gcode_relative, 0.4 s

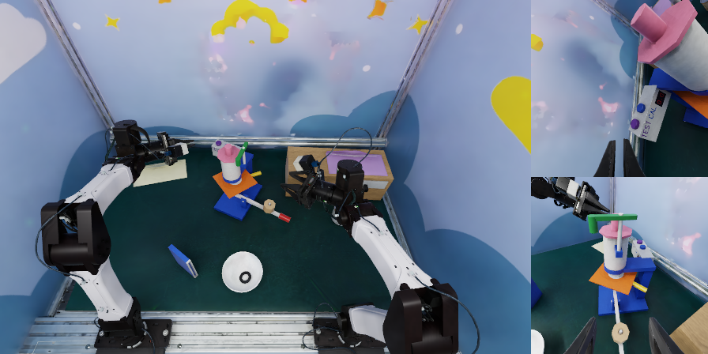R 346 -132 285, 54 80 -25, 83 -55 5, 48. L 494 179 290, 52 -84 -17, -54 -16 -83, 8. Camera -131 -47 880, 63 -2 -77, -1 -100 2

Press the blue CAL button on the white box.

T1 G91 G1 X2.6 Y-17.7 Z-42.8 A0.2 B0.5 C1.5 S60.2
T2 G91 G1 X11.8 Y0.1 Z-8.6 A-0.3 B7.6 C4.3 S0.5
